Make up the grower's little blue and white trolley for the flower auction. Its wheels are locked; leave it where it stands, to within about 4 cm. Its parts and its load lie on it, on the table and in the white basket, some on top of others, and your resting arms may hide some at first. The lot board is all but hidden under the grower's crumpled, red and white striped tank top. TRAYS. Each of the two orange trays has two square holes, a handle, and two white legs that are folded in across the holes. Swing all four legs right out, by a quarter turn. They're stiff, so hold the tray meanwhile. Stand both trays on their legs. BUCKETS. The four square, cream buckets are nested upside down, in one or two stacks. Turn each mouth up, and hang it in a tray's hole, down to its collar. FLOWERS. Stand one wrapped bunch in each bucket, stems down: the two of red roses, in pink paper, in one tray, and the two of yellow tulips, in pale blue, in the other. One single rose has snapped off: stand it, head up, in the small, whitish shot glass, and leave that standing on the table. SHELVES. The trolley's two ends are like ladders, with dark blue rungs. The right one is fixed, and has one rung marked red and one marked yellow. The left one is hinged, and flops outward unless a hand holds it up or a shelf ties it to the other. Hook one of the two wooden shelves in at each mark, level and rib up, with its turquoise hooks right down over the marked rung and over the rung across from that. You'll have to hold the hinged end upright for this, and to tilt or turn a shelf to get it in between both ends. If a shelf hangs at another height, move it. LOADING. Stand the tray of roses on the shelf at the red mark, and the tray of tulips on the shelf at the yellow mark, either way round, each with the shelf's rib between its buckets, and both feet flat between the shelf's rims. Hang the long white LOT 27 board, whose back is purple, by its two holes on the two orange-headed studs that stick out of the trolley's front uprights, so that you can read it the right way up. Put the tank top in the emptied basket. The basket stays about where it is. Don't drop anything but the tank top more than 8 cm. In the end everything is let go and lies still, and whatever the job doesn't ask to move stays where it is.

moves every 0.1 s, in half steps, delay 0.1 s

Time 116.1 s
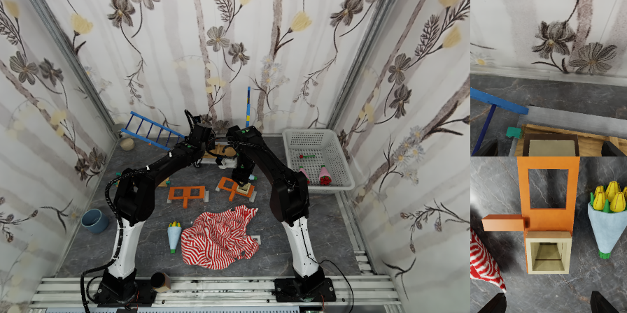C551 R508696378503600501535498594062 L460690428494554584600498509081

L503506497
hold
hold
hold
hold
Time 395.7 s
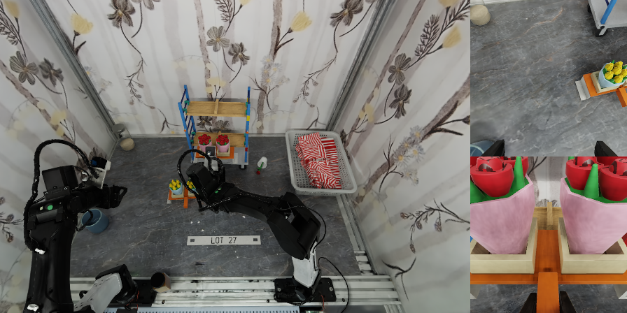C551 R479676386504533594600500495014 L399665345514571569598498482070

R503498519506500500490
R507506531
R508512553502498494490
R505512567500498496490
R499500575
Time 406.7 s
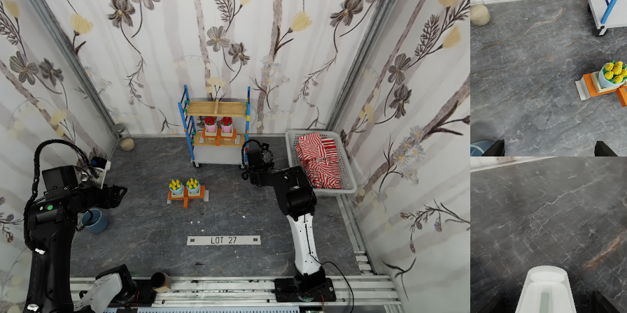C551 R535724420527560576594499467063 L399665345514571569598498482070

hold
hold
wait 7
R503500499500500500473
R503500499500500500473
R501500498500500500485
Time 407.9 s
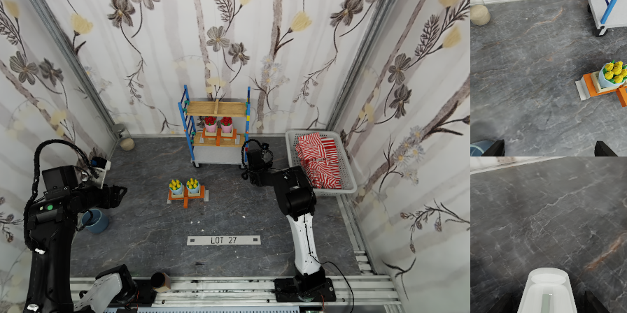C551 R535723420527559576594500467047 L399665345514571569598498482070

R498500499500500500494
R502500505498498499494
R506500511498498499494
R511498522498498499504
R515498532
R521496537
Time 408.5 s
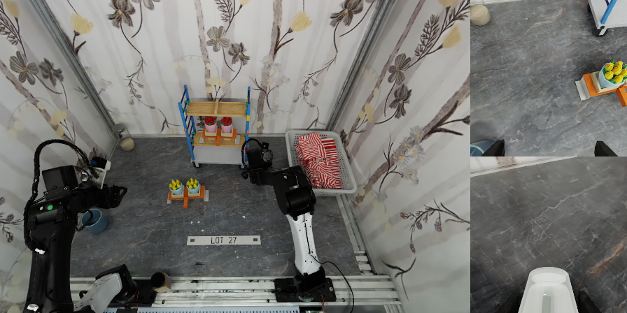C551 R535723422527559576594500466042 L399665345514571569598498482070

R524496536
R525478519494496498500
R526462506493494497500
R525440497494494498500
R526414495
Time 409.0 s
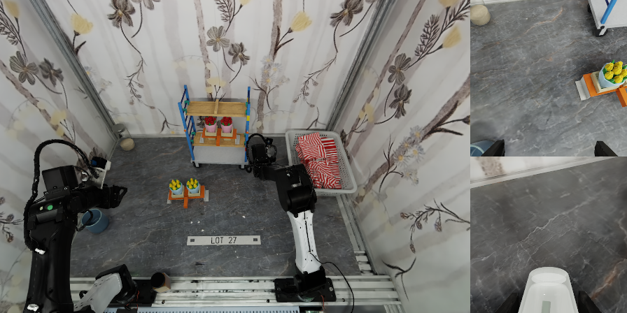C551 R541723427529560574594499465042 L399665345514571569598498482070

R518404499504496502500
R509406504510496502500
R501426507510496502500
R496446505508494501500
R497452503506494502500
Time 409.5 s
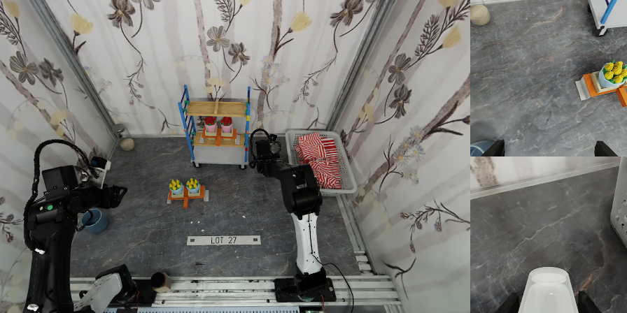C551 R544716426529561574594498465042 L399665345514571569598498482070

R496452505506496502500
R497452503506496502500
R498450506508496501500
R498452506508496501500
R500460506506498500500
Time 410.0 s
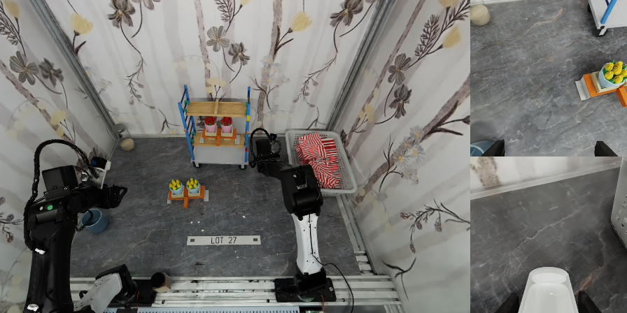C551 R544714426528561574594498466042 L399665345514571569598498482070

R500480504
hold
R502510496
R502512496
R501510498
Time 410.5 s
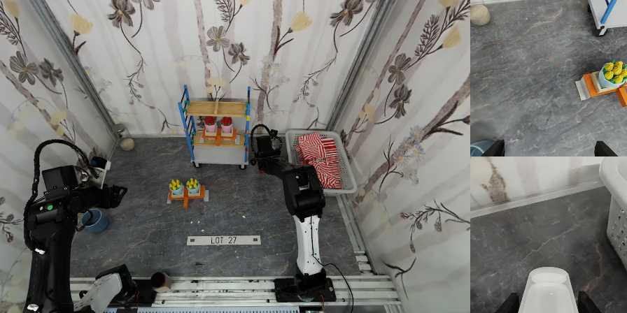C551 R543709427527559576594500467042 L399665345514571569598498482070

R501510498
R501508498
R501508498
R501508498
R501508498
R501508498
R501508498
R501508498
R501508498
R501508498
R501508498
R501508498
R501508477486492488500
R504508454472482473500
R504494417454466455500
R503466389445452440500
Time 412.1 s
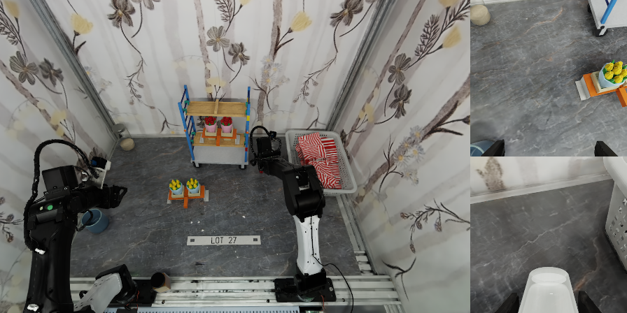C551 R544712424528563572595491471042 L399665345514571569598498482070

R503432373442442435500
R499420367442436435500
R501434357438432435500
R510456346432430433500
R519470339431428432500
